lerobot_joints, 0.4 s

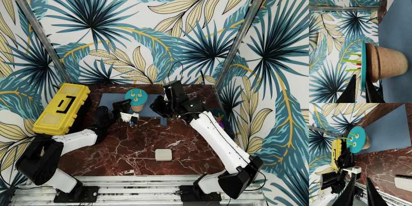R joints 33 80 90 -53 -10 55, 309 -70 315, 50 54 -68, -10 -74 -66, 25. L joints -28 90 42 46 7 91, 406 61 234, 81 -59 -4, -3 2 -100, 17. Camera -115 -56 882, 62 -2 -78, -1 -100 2
{"right_j1.pos": 33.1, "right_j2.pos": 80.4, "right_j3.pos": 90.0, "right_j4.pos": -52.6, "right_j5.pos": -9.8, "right_j6.pos": 54.9, "right_grip.pos": 28, "left_j1.pos": -28.3, "left_j2.pos": 89.6, "left_j3.pos": 42.3, "left_j4.pos": 45.7, "left_j5.pos": 7.3, "left_j6.pos": 90.9, "left_grip.pos": 18}

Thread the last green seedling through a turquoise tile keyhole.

{"right_j1.pos": 33.1, "right_j2.pos": 80.4, "right_j3.pos": 90.0, "right_j4.pos": -52.6, "right_j5.pos": -9.8, "right_j6.pos": 54.9, "right_grip.pos": 29, "left_j1.pos": -28.0, "left_j2.pos": 83.9, "left_j3.pos": 37.5, "left_j4.pos": 44.1, "left_j5.pos": 7.5, "left_j6.pos": 90.8, "left_grip.pos": 17}
